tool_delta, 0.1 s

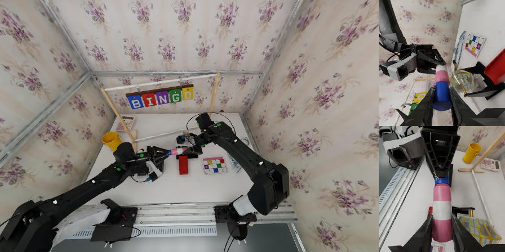R -27 562 309, -74 66 -8, -22 -12 97, 32. L -107 556 286, 96 10 27, -10 99 -4, 28. Camera 791, 1 77 64, 100 -1 0

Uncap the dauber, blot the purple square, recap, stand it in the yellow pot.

R501500501500500500525 L501498500501500500489
